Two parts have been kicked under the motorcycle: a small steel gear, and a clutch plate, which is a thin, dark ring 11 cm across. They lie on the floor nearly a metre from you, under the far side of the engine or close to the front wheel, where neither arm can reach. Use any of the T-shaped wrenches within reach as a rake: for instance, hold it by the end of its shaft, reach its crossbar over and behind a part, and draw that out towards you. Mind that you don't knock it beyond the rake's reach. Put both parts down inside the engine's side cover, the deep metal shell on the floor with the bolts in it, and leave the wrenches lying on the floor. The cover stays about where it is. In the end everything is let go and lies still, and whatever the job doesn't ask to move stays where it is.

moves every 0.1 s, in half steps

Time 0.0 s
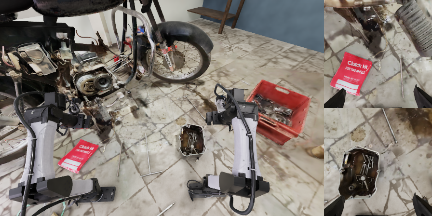C549 R570648351498589545600502502092 L394648347501589545600498502092

R507522519506496501493
R512546538512492502493
R513560547516488504500
R506538527514488504500
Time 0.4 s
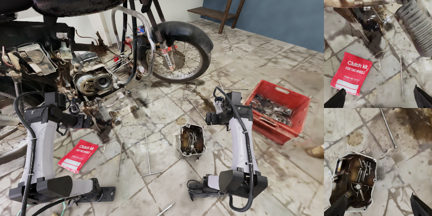C549 R573658358497588548600502504086 L394648347501589545600498502092

R504532527516486504492
R506534539521486505492
R509548546521484507500
R502536529515486506500
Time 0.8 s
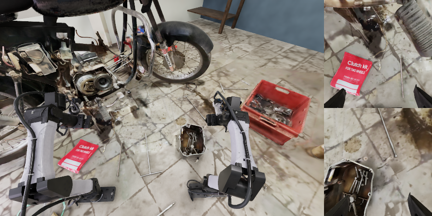C549 R575666364493583556600502509078 L394648347501589545600498502092

R501538533515484506492
R503544543517484507492
R508558550517484509500
R503550535511486508500
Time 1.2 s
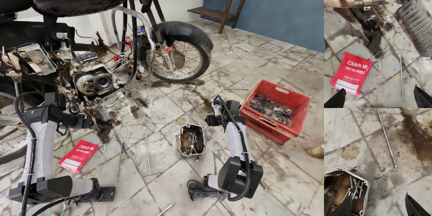C549 R577674372489577563599502515071 L394648347501589545600498502092

R503550533511486508492
R506548541517484507492
R508560550517484509500
R501552533509486509500
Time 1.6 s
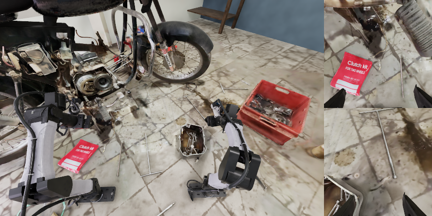C549 R580683379484572568598502520063 L394648347501589545600498502092

R501550533511486510492
R506546541517484507492
R509560546517484509500
R504552529511486508500
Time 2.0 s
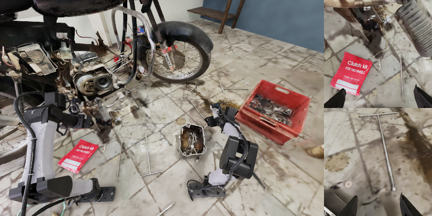C549 R582692387480566573597501526056 L394648347501589545600498502092

R501550531511486508492
R506548541517484507492
R509558544517484509500
R504554527509486509500
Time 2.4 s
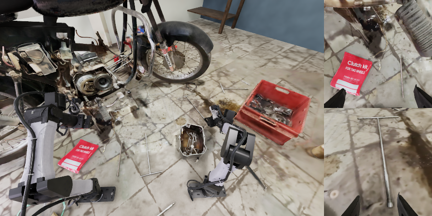C549 R584701394475559577595501531048 L394648347501589545600498502092

R501542522509486509492
R502528527513486506492
R504526527511488506500
R505520523511490506500
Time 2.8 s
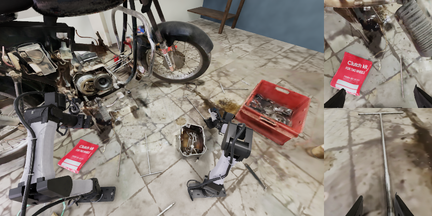C549 R584709397470557577594502535041 L394648347501589545600498502092

R506506525514492504500
R506496525512492502500
R507496523510492502500
R510492526512494502500
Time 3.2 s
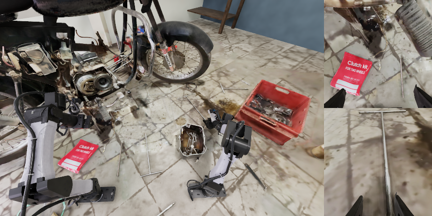C549 R585712399467555577593503537041 L394648347501589545600498502092

R510492526514494500500
R510492526512494502500
R509490522510494502500
R509484520510496502500
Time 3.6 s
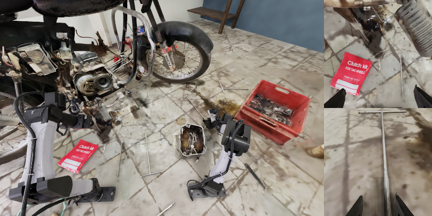C549 R585714400466553578592503538041 L394648347501589545600498502092

R509480518510496500500
R510480516510496500500
R508480515510496500500
R508482515510496500500
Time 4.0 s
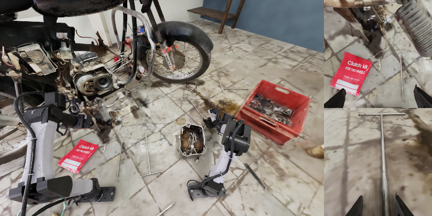C549 R586713402466552579592501539041 L394648347501589545600498502092

R504486511506498501500
R501492506
R501496504
hold
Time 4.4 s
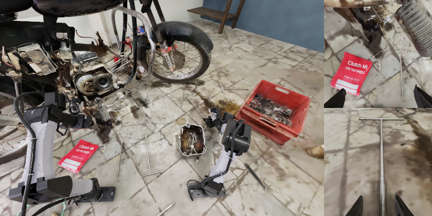C549 R586711403465550579592501540041 L394648347501589545600498502092

hold
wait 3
R500518516498500498493
R497536534496502497493
R493548533497502495495
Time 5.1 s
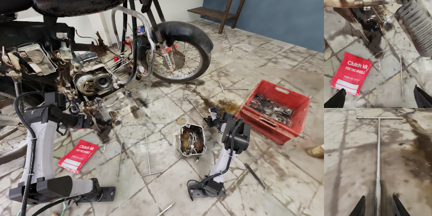C549 R587715406465550580592500540034 L394648347501589545600498502092

R494550523495504495500
R490542515494502497500
R493534509
R493530507
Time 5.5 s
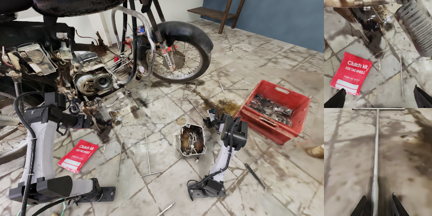C549 R587721408466551579592500540033 L394648347501589545600498502092

R493530505
R492530501
R490530496494504499500
R489530494492504501500
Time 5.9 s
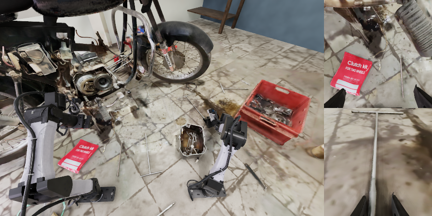C549 R588721409466548581592498540033 L394648347501589545600498502092

R489532492490504500500
R489530490490504500500
R489530490490504500500
R487530490490502500468
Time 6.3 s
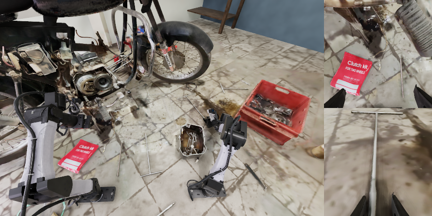C549 R587721409466548581592498540023 L394648347501589545600498502092

R489528490490502500468
R498528488492504501488
R500526488492504501487
R500528488492504501487
R500488488492504501490
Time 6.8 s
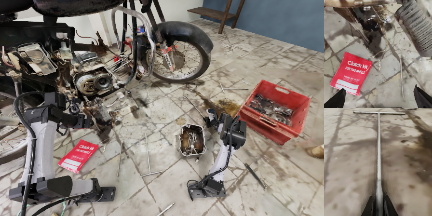C549 R586721410465548580592498540014 L394648347501589545600498502092

R498450488492504501490
R500410490494504499490
R504372499
R510378512511502496490
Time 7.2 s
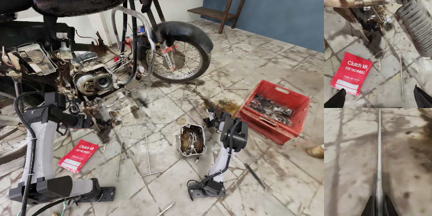C549 R585718405466558574592506538014 L394648347501589545600498502092

R513392522519500495490
R510404526523498495490
R506406525523496495490
R506406525523496495490
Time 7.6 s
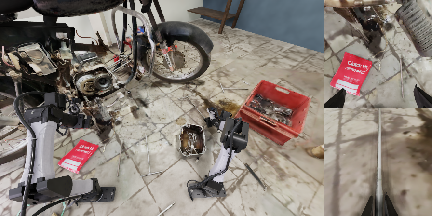C549 R585717405468559574593505537014 L394648347501589545600498502092

R506406525523496495490
R505410523523496495490
R503422519521496497490
R500448512514496500490
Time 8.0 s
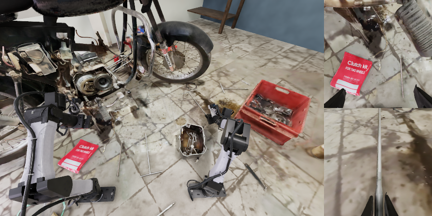C549 R587707408469554578593500537014 L394648347501589545600498502092

R495478503506496501490
R494498499
R498504498
hold
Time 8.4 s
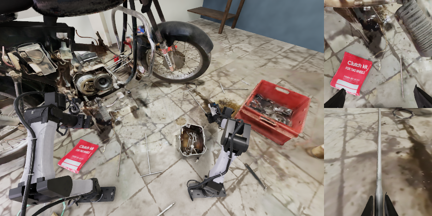C549 R586706408468553579592500538014 L394648347501589545600498502092

hold
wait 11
R520502517504506488490
R539500534506512477490
R559502550507518467490
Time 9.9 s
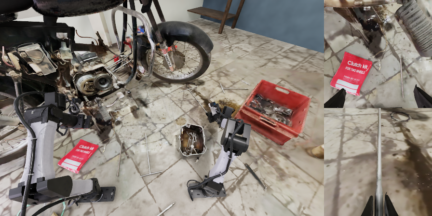C549 R588704410472552581593493537014 L394648347501589545600498502092

R572506558508524461490
R574516560506526460490
R572526558502526460490
R572528560502526460490
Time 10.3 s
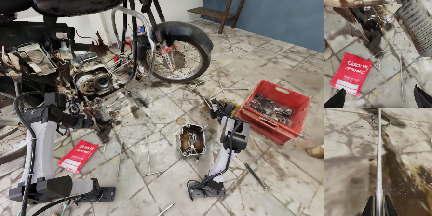C549 R598702419490549586592473527014 L394648347501589545600498502092

R571522564504528458490
R561518566504528464490
R545518564501526470490
R535518558499524478490
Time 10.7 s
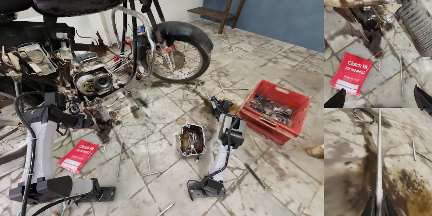C549 R605702429506547588588456518014 L394648347501589545600498502092

R526518542499520484490
R519518533498518490490
R515518531497516493490
R510520530497514495490
